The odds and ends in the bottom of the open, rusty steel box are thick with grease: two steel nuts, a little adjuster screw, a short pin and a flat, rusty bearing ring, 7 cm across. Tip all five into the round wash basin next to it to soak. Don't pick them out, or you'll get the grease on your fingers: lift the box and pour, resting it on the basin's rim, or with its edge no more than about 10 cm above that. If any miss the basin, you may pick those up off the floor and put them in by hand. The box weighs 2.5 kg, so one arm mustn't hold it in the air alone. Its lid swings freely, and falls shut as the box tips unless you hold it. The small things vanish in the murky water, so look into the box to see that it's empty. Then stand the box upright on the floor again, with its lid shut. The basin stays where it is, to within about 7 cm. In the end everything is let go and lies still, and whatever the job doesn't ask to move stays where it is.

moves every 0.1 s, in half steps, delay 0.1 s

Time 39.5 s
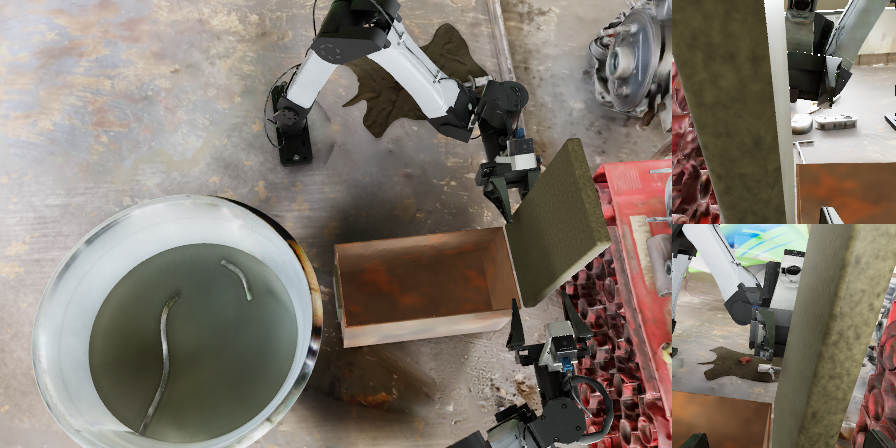C568 R571738312488487598598485511078 L569738348513500401402512487036

R484528437486496531505 L468502497507504467500
R485528451487496533510 L461526495510502470500
R481532462488496534510 L451542492512500470500
R488540474490498536500 L441546490513500465500
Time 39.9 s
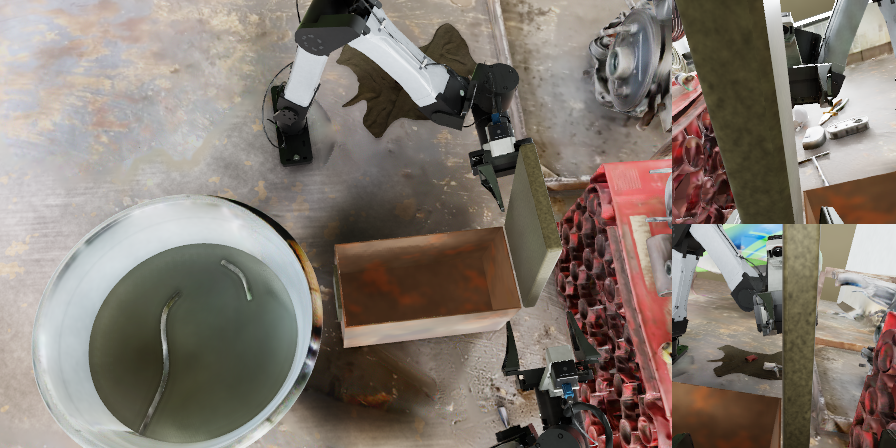C568 R569734304486488598598483511089 L564731348512497401406532488036

R496546485488500537500 L439540489512498460500
R504552492488500537500 L439546489513496457500
R506554495490502533500 L439554489513494457500
R508554494490502533500 L447550493512490453500
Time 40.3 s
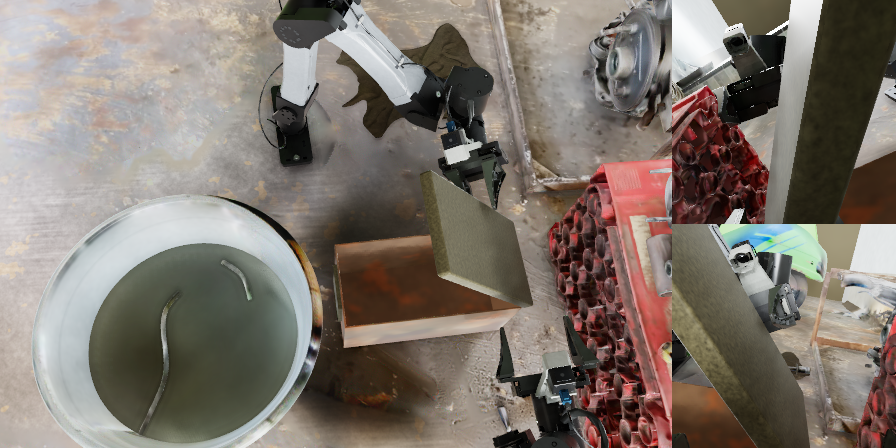C568 R567732302485489598598484513091 L551732347507499400415552493036

R508554494490502533500 L448544495509488450500
R510544497492502526500 L454546495507488447500
R509530498496502518500 L456548496507490447500
R508524501497502512500 L459554496509490450500
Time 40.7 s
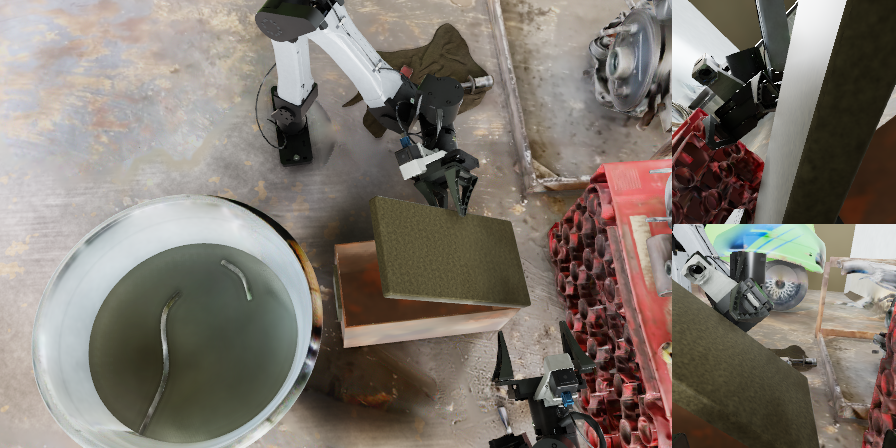C568 R567736301487490599599494513091 L540737346508500400431572494036

R506516501499502508500 L460554498509492450500
R506506501 L463552498508492451500
R503502500 L466552498506494452500
L470552503507496457500
